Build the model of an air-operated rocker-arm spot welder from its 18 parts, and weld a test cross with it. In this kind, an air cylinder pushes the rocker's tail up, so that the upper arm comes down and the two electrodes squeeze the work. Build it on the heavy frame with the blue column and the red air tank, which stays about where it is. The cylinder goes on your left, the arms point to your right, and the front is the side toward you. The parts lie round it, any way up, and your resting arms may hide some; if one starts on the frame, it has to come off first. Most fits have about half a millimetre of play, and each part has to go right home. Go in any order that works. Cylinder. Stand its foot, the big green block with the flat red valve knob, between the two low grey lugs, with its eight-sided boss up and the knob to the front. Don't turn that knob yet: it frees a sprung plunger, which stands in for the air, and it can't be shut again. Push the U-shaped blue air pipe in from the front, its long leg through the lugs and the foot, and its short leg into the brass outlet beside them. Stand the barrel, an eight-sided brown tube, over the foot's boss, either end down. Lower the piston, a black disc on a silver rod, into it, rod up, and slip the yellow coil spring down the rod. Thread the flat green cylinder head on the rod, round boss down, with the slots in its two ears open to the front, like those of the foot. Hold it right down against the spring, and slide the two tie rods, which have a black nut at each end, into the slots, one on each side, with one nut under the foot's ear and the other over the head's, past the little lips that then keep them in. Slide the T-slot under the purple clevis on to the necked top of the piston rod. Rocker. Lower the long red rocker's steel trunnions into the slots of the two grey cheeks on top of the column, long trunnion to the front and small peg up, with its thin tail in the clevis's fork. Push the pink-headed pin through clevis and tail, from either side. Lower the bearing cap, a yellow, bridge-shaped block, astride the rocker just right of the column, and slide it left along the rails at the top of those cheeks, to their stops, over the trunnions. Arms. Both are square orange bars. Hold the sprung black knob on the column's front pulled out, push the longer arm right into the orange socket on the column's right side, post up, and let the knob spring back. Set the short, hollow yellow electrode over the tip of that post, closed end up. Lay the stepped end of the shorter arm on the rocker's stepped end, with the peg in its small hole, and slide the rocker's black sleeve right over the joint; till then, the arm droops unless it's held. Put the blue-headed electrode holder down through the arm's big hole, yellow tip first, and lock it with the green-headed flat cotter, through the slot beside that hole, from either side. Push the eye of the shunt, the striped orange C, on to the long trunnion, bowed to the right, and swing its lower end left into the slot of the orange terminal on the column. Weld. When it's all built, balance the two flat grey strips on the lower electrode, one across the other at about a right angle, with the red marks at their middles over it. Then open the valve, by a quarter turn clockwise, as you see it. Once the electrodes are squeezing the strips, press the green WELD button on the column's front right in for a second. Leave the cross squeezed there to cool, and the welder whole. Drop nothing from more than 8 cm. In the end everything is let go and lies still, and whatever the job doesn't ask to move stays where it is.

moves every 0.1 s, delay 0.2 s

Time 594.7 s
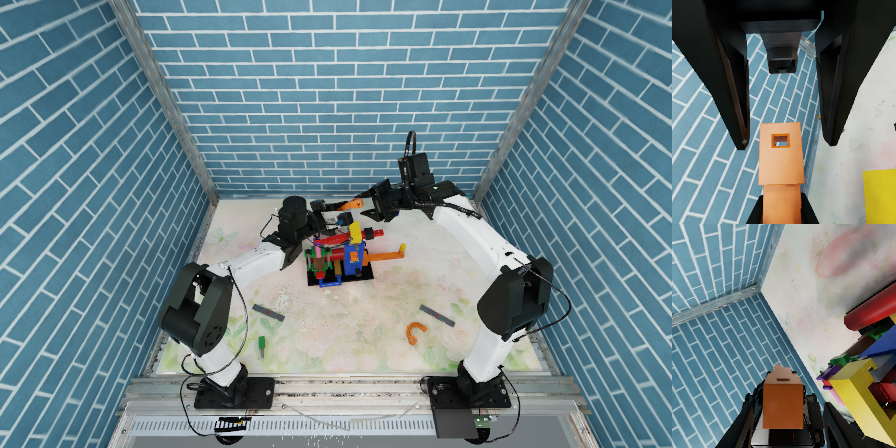C550 R514639388425555538533580449045 L506643392576510564532580449020

R494500509
R497498508501503501500
R499496507502502501500
R500494506502502501500
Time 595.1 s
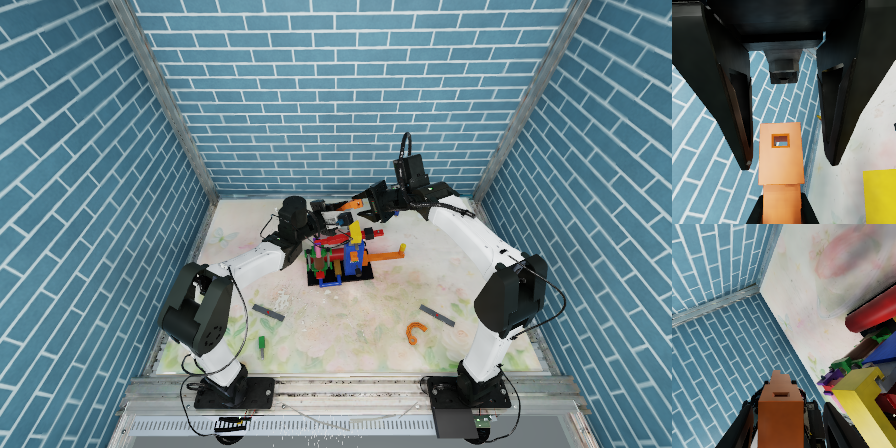C550 R512641389426555537533579449045 L506643392576510564532580449020

R500494506502502501500
R500494506502502501500
R500494506502502501500
R501494505502502501500
R501494504
R501496502
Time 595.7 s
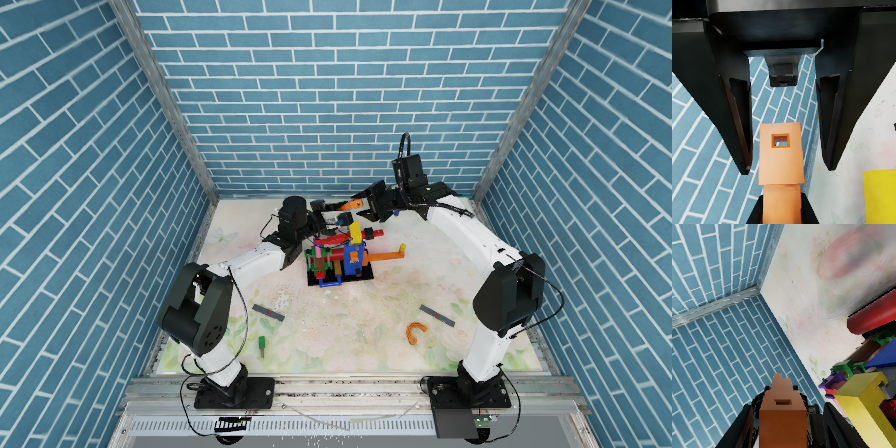C550 R512641390426555538533580449045 L506643392576510564532580449020

R501498501
hold
hold
hold
